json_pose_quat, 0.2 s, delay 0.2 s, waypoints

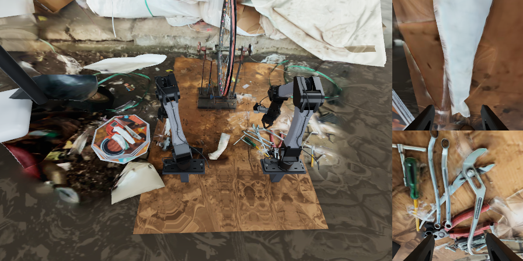R 299 -246 128, -1 0 -100, 77 -64 -1, 63. L 386 377 58, 0 3 -100, -5 -100 -3, 58. Camera -496 191 1057, 62 0 -78, 0 -100 0
{"right": {"position": [0.299, -0.246, 0.128], "rotation": [0.003, -0.904, -0.427, 0.003], "gripper": 0.063}, "left": {"position": [0.386, 0.377, 0.058], "rotation": [0.013, -1.000, 0.026, 0.000], "gripper": 0.058}}

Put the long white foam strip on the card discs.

{"right": {"position": [0.299, -0.247, 0.130], "rotation": [-0.001, -0.905, -0.425, 0.003]}, "left": {"position": [0.385, 0.376, 0.058], "rotation": [0.010, -1.000, 0.027, -0.003], "gripper": 0.059}}
